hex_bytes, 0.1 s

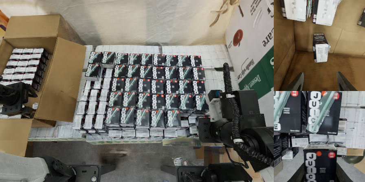R 228 493 103, 3 95 32, 100 -3 -1, 47. L -400 524 199, 12 98 13, -19 -11 98, 58. Camera 631, -1 90 43, 100 1 0

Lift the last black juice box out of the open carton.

8008008008008008008F37F97FE8067F87FA7FD635
